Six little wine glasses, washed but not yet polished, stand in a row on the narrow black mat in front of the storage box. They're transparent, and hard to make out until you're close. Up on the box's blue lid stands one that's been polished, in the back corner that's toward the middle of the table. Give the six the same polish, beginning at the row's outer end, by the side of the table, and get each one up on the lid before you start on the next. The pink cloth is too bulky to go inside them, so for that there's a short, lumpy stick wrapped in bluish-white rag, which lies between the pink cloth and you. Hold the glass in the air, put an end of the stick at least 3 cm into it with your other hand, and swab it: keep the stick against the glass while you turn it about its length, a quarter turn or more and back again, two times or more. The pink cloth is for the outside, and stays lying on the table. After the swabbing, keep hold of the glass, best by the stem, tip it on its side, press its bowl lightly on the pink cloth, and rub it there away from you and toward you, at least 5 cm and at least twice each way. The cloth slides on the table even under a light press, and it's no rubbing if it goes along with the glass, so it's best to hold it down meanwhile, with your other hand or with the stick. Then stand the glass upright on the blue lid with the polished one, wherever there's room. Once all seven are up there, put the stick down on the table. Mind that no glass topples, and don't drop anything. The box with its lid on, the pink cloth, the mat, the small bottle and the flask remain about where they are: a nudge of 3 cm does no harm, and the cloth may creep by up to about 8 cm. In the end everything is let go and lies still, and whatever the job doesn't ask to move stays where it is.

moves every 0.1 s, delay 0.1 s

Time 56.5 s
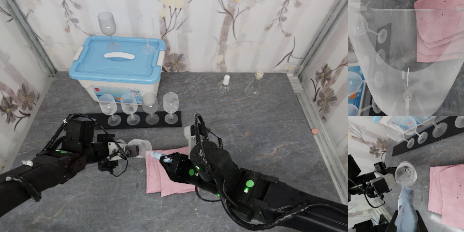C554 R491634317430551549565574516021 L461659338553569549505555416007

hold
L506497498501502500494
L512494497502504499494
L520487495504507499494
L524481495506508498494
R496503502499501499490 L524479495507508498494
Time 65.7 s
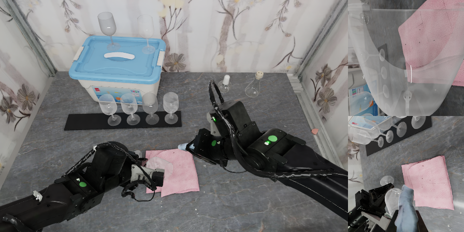C554 R510636328448580529581557488021 L476659324542566562488572431007

R511534511469493478490 L491505497515483510494
R512540510469493478490 L491507497515483511494
R511540500476494483490 L489510497514483511494
R509537492482495489490 L488510497514483511494
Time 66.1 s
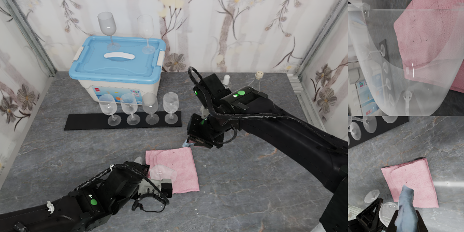C554 R512647337465594505591535479021 L478662320529562573485578439007

R506537487485496492490 L487507498513484509494
R502541494486497493490 L488504499512486507494
R500547495485498493490 L487510502508489508494
R499546494485498493490 L488518504504491510494
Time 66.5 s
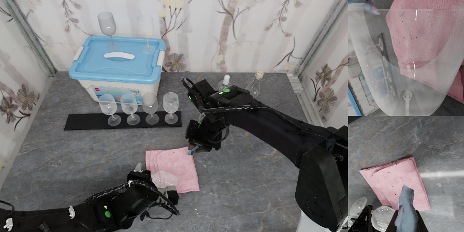C554 R514659335474596492594524477021 L477666318517558580483581444007

R499527494490498496490 L488523504500493511494
R500516493493498498490 L492523504499495511494
R502516491493498497490 L492517507499495509494
R502516491493498497490 L487517510498495510494
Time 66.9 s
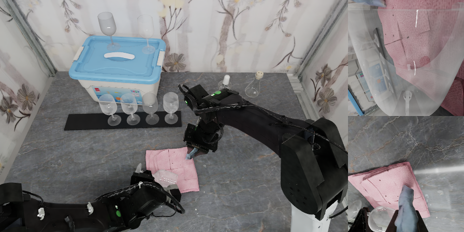C554 R513662335474596490594523476021 L479669321511556582485582445007

R503516491493498497490 L482518519496491510494
R503516492493498497490 L478518530496488511494
R503516492493498497490 L477519538495486511494
R502515492494498497490 L477519538495486510494
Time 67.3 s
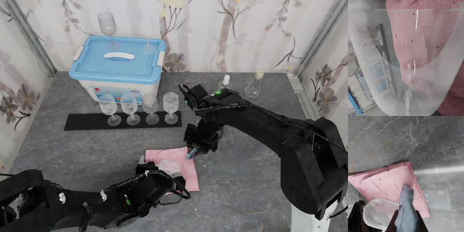C554 R513662335474596489594523476021 L479669332503555583492583445007

R503515492494499497490 L479519528495490510494
R503515492494499497490 L479519518494492510494
R503515492494499497490 L481519497494498511494
R504515491493499497490 L483519485493501512494
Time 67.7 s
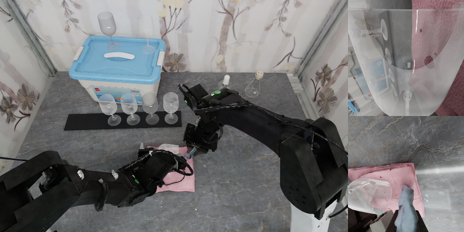C554 R513662336473596489594524477021 L478669342496555584498584445007

R504514492494499497490 L484518467493506512494
R504514492494499497490 L484518452493510513494
R504514491494499496490 L484518441492513514494
R505514492495499496490 L486519440492515514494
